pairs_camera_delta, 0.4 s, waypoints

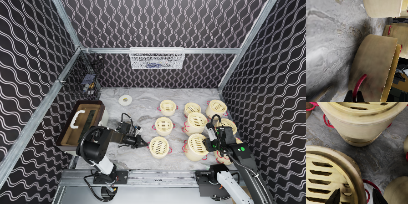R 329 240 771, -13 15 98, 97 -17 15, 42. L -48 292 870, 88 34 32, 46 -55 -70, 7. Camera 895, 0 -62 -79

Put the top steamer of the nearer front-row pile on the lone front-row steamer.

R: position x=+2 y=-6 z=+1 rotation rx=+1.6 ry=+0.9 rz=+0.7 grip=-42 | L: grip=-2
